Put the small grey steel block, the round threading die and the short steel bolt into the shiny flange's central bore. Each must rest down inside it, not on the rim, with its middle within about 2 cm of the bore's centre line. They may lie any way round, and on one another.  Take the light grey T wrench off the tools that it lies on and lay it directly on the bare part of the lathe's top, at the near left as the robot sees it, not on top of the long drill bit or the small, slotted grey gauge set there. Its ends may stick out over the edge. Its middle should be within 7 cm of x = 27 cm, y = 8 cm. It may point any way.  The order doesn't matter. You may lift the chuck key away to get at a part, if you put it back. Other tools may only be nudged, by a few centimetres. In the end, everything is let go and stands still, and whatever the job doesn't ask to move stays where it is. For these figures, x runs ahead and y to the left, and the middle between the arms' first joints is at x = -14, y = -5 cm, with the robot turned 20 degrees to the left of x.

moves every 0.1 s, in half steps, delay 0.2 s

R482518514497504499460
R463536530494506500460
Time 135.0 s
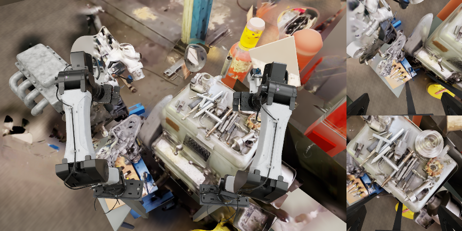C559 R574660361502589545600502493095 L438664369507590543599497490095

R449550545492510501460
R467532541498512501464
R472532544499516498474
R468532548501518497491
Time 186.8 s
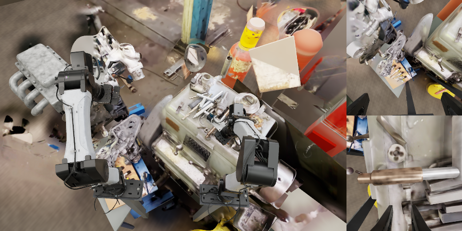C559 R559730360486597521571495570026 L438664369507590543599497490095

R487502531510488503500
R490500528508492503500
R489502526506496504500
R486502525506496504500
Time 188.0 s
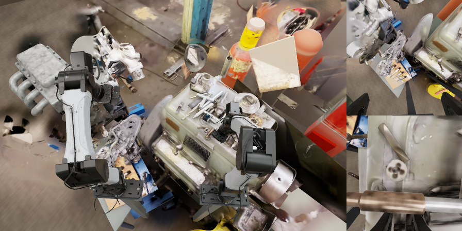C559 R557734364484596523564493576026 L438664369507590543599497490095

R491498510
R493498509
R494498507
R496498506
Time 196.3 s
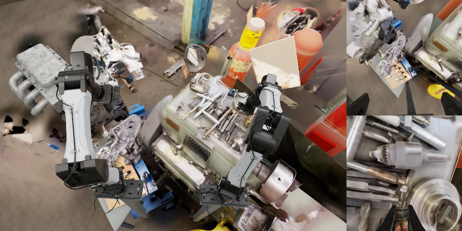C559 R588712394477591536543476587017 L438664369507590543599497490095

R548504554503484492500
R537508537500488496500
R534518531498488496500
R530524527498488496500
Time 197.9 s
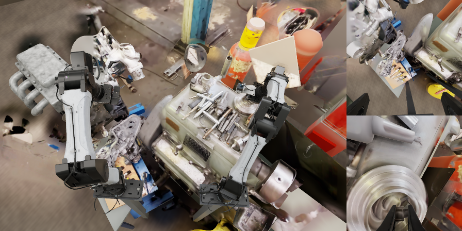C559 R601719409478590538528468591017 L438664369507590543599497490095

R498528494
R498524494
R497524493
R497522493
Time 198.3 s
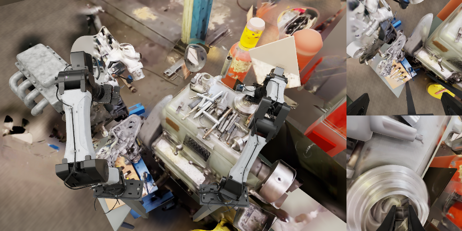C559 R601720410479590538528468591017 L438664369507590543599497490095

R497522493
R497520493
R500514496
R501506497
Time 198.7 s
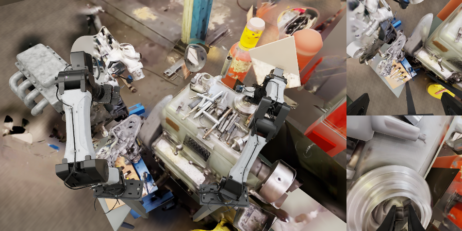C559 R601722409478590537528470591017 L438664369507590543599497490095

hold
hold
hold
hold
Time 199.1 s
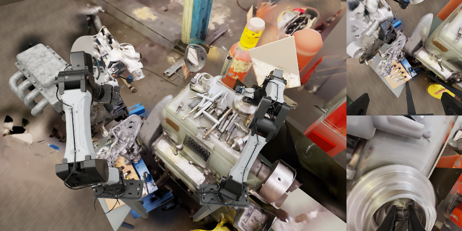C559 R601723409478590537528470591017 L438664369507590543599497490095

R500498500498500501514
R500498500500500500506
R500496500
hold
R499492498
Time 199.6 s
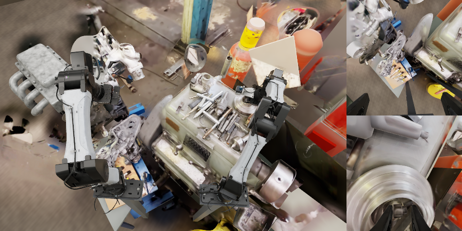C559 R601723409478590537528470591023 L438664369507590543599497490095

R499486498
R500472500
R502458504
R502436504
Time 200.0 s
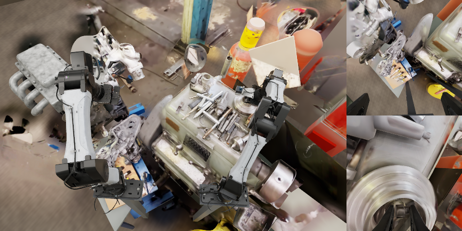C559 R601722408477590536528471591023 L438664369507590543599497490095

R502420504
R500436500
R498460496
R494486492
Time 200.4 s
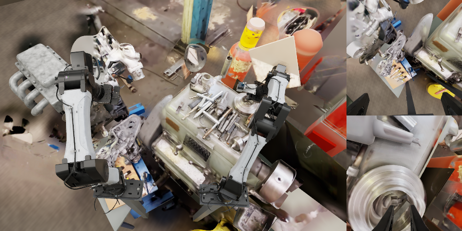C559 R602713410478590538528468591023 L438664369507590543599497490095

R497490493
R499490498
R501488502
R501488502
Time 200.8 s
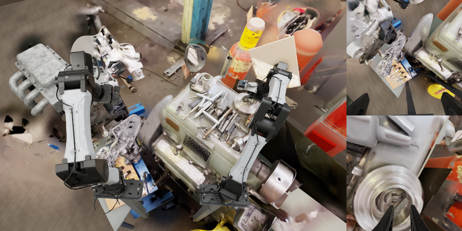C559 R601712409477590536529471591023 L438664369507590543599497490095

R502488504
R503490503
R503490503
R501492502
R501494502
R500494500
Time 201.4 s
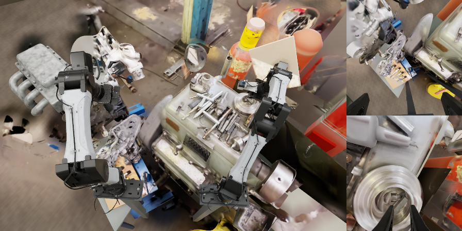C559 R601712409477590536528471591023 L438664369507590543599497490095

R502494499
R502494499
R502494499
R500496500
R500496500
R500496500
R502496499
R502496499
R500496500
R500496500
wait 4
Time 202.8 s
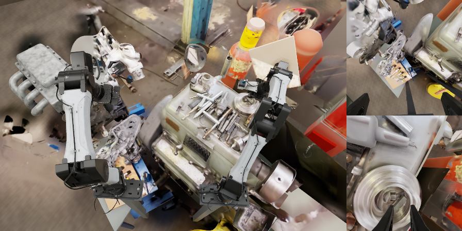C559 R601711409477590537528470591023 L438664369507590543599497490095

R485488491497502499511
R471476482495504498511
R451462466489512494506
R431458459484518492500
R420474453478522489500
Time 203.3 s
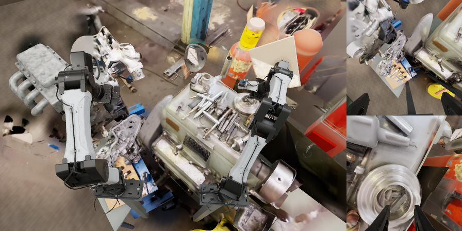C559 R600707407480591537529470591033 L438664369507590543599497490095

R421492450476526488500
R435510451474528489500
R441528451474530489500
R441538451476530488500
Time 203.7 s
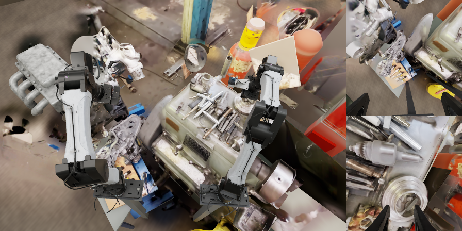C559 R584700399490595529535476590033 L438664369507590543599497490095

R441542451478530488500
R441540457479530485500
R443538461481532484500
R443540461482532483500
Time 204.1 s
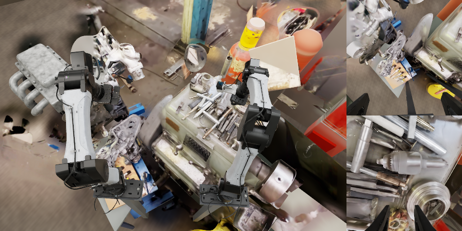C559 R574704392497598519543484589033 L438664369507590543599497490095

R441544457481532484500
R441542457482532483500
R443540456482532483500
R443542450480532482500
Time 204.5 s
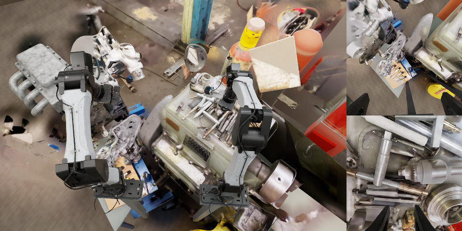C559 R563709386507599510551488585033 L438664369507590543599497490095

R444542447480532482500
R448544448478530483500
R467540457481526486500
R478546462482522488500
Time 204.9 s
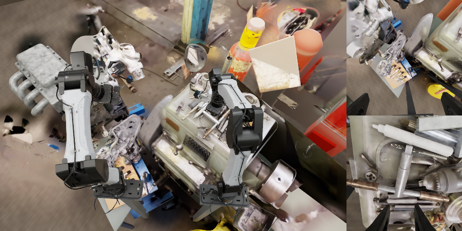C559 R552713381514599502560490580033 L438664369507590543599497490095

R485554463481520490500
R485558463481516490500
R484558466481512490500
R488554470484510492500
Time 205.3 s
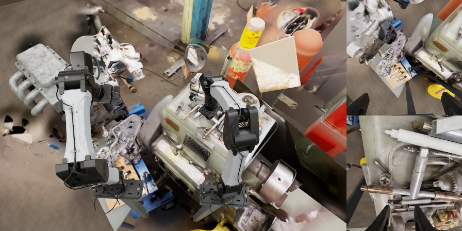C559 R547716377517598497567490574033 L438664369507590543599497490095

R489548474484508492500
R491546478484506492500
R491546478484506493500
R492546475484506493500
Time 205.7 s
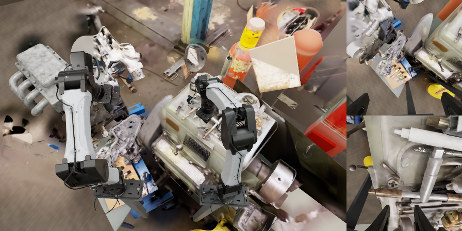C559 R545718376519598495569491572033 L438664369507590543599497490095

R494544474486504493500
R495540478486504493500
R499538483486502493500
R501534487489502494500
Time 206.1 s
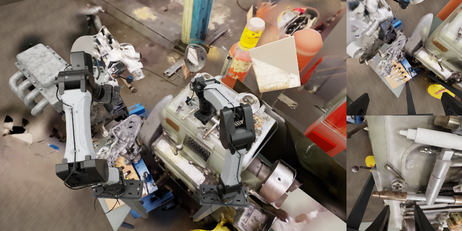C559 R544720374519598492570492571033 L438664369507590543599497490095

R504532488489500494500
R504532488489500494500
R504532488489500494500
R502528488490500496500
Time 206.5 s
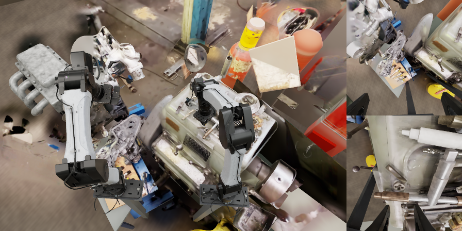C559 R544721374520597491570492571033 L438664369507590543599497490095

R501518491495500498500
R500506496
hold
hold
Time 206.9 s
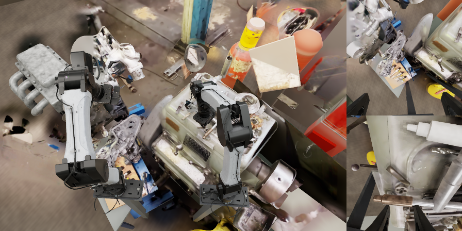C559 R544725372522597487570494571033 L438664369507590543599497490095

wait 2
R502514499
R506528498
R506528498
R506528504
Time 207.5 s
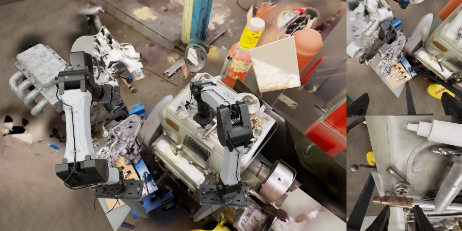C559 R545727371522597487570494571033 L438664369507590543599497490095

R507526508
R509528505
R507524501
R507522501
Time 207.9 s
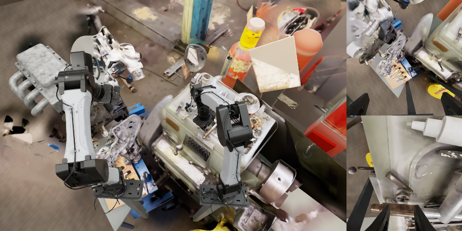C559 R545730371522597488570493571033 L438664369507590543599497490095

R509522501
R509522501
R510522498
R510522498
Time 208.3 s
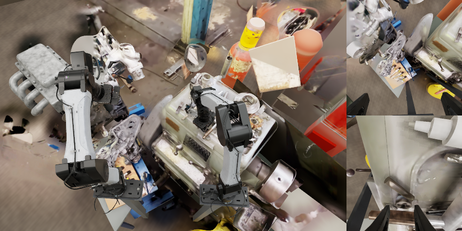C559 R545732371522597489571493571033 L438664369507590543599497490095

R508518499
R507512501
R508508503
R507506501
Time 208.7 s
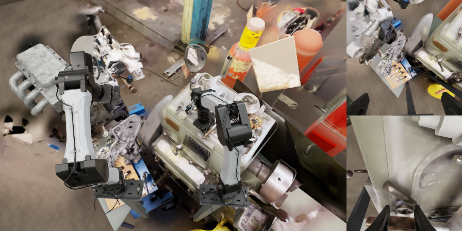C559 R545734371522597489571492570033 L438664369507590543599497490095

R507506501
R506506500
R506506500
R504502500
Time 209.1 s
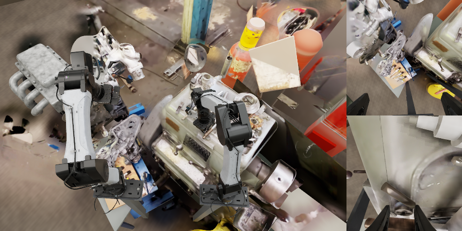C559 R546735371522597488570493571033 L438664369507590543599497490095

hold
hold
hold
hold
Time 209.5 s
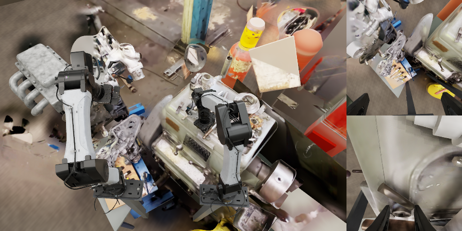C559 R546735371522597488570493571033 L438664369507590543599497490095

hold
R499500498497500499467
R499500498497500499467
R499500498497500499477
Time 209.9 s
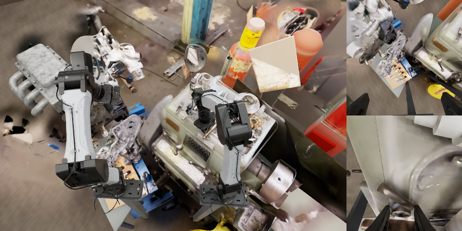C559 R546735371522597488570493571024 L438664369507590543599497490095

R499500498499500498477
R499500498500500500477
hold
hold
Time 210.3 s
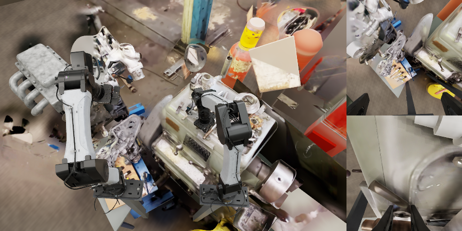C559 R546735371522597488570493571024 L438664369507590543599497490095

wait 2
R497496503
R494490507
R491482510
R486476514
R483460518
R482446520
R483430518
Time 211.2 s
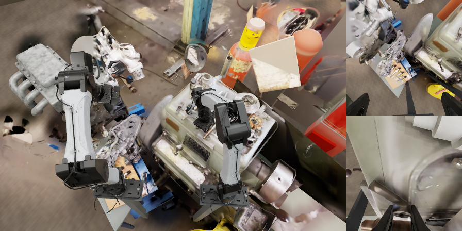C559 R546734372522596486570494571024 L438664369507590543599497490095

R487422510
R490440502
R492458497
R494472496
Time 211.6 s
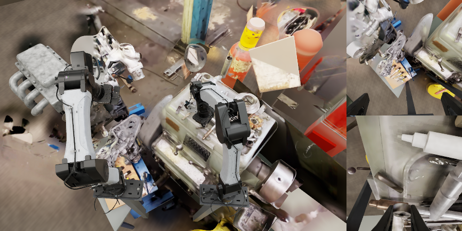C559 R544726375522597486570494571024 L438664369507590543599497490095

R492474501
R492476506507502501490
R490476508508502503490
R491476510510502503490
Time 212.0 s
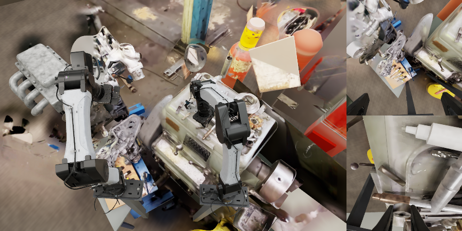C559 R544725373523596484570495571024 L438664369507590543599497490095

R495480509508500503490
R496488506
R497496503
hold
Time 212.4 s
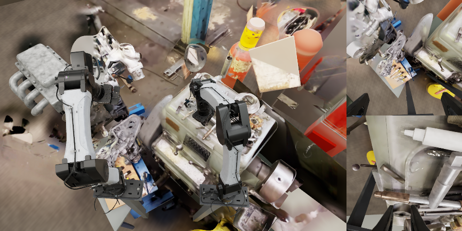C559 R543722374522597487570493571024 L438664369507590543599497490095

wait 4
R532472515499492498490
R563442533498482496490
R585444543498476494490
R599466537496474491490
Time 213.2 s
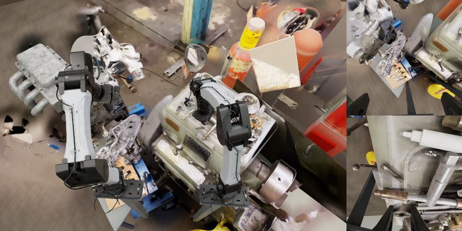C559 R545718377521597489568493573024 L438664369507590543599497490095

R597496525489470489490
R568510513487474490490
R564514524488472492490
R568516528491472493490
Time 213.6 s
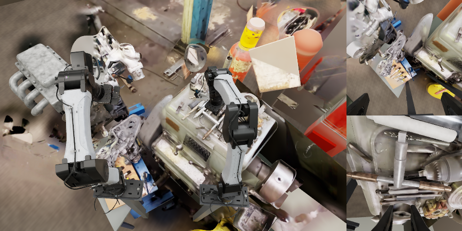C559 R560711383525597494562489578024 L438664369507590543599497490095

R584516537491472493490
R572518529493478492490
R572518533493476492490
R571518536493472492490
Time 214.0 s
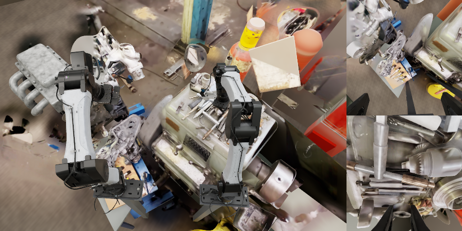C559 R571711388528596495552490584024 L438664369507590543599497490095

R581518545493470494490
R569518532493478494490
R573520531493478494490
R575520534493474492490
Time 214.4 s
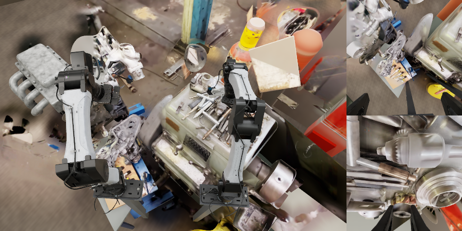C559 R580711393529596497544489589024 L438664369507590543599497490095

R581520545494472492490
R566522534493476494490
R570524530493478494490
R568524528493478494490
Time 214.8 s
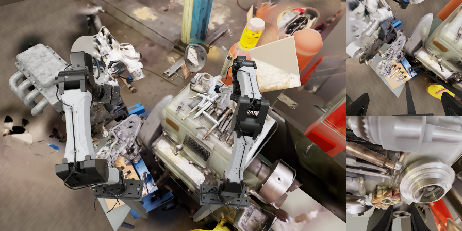C559 R590710398532595500534488593024 L438664369507590543599497490095

R569524532493480494490
R561528529491482495490
R549528519492486497490
R535540507490490497490
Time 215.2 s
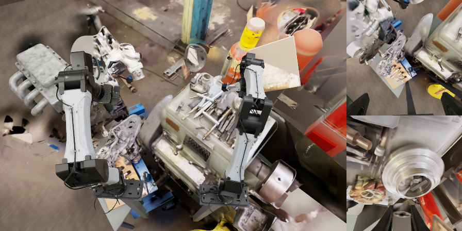C559 R599710403534594504526486596024 L438664369507590543599497490095

R524546501490492497490
R520550502491496499490
R518554501491496499490
R516556502491498499490
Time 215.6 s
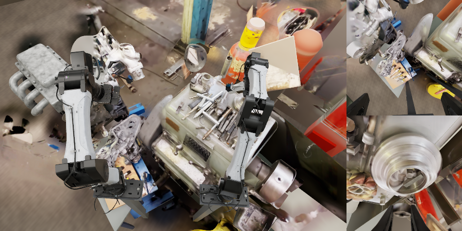C559 R602711404534594504523488597024 L438664369507590543599497490095

R516556502493498499490
R516556502493500499490
R517554499493500499490
R516548498493500499490
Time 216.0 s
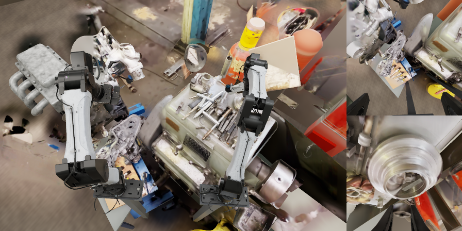C559 R602714404534594504522488597024 L438664369507590543599497490095

R516544496493500499490
R516540496493500499490
R514538497493500499490
R513538495491500499490
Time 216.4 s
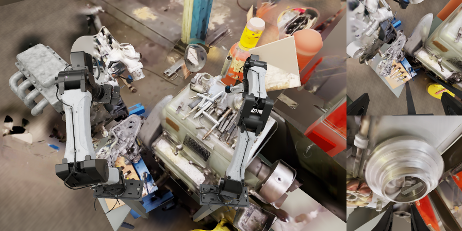C559 R603715405534594504522488597024 L438664369507590543599497490095

R513538495491500499490
R512534493494500500490
R507520497
R504506498
